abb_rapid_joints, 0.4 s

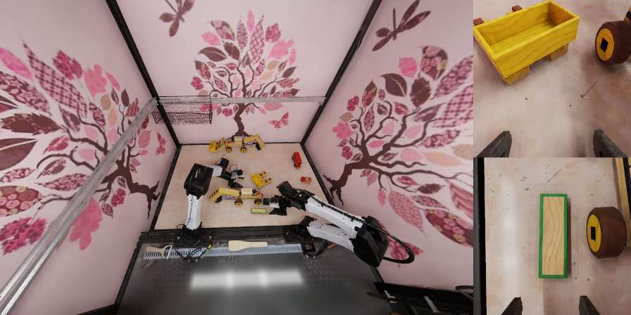R joints 35 57 29 -42 -23 -47, 124 -138 61, 4 50 -86, 100 -7 0, 44. L joints -21 122 71 -20 59 69, 334 23 26, -16 -85 -51, -98 18 0, 65. Camera -140 80 871, 64 -3 -77, -4 -100 0
T_ROB_R: MoveAbsJ [35.0,57.0,28.8,-41.9,-23.0,-47.0], vmax, fine, tool0;
T_ROB_R: g_MoveTo 44.2;
T_ROB_L: MoveAbsJ [-20.5,122.5,71.3,-20.1,58.6,68.8], vmax, fine, tool0;
T_ROB_L: g_MoveTo 64.7;

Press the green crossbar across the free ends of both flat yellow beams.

T_ROB_R: MoveAbsJ [35.8,57.5,28.6,-41.0,-22.1,-45.1], vmax, fine, tool0;
T_ROB_R: g_MoveTo 43.5;
T_ROB_L: g_MoveTo 64.5;
